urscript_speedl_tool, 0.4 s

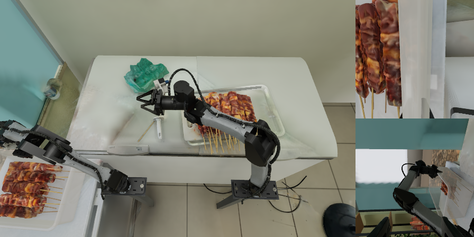R -156 659 429, -99 8 7, 8 100 4, 59. L -739 926 296, -29 93 -22, 7 25 97, 11. Camera 973, -1 88 47, 100 2 0

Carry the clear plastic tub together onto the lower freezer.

speedl(in_tool([0.000, 0.000, 0.000, 0.00, 0.00, 0.00]), a=5) # right
rq_move(92) # right
speedl(in_tool([0.002, 0.001, 0.002, 0.00, 0.01, 0.01]), a=5) # left
rq_move(255) # left
